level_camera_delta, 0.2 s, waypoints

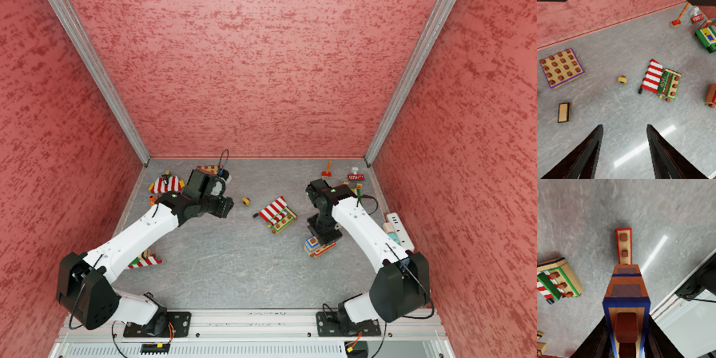R 184 752 351, 1 100 -2, 49 -2 -87, 31. L -146 699 464, 32 77 56, 89 -5 -44, 57. Camera 893, 1 77 63, 100 -1 0

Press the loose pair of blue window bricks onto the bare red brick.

R499492499503498501486 L500500500500500500501
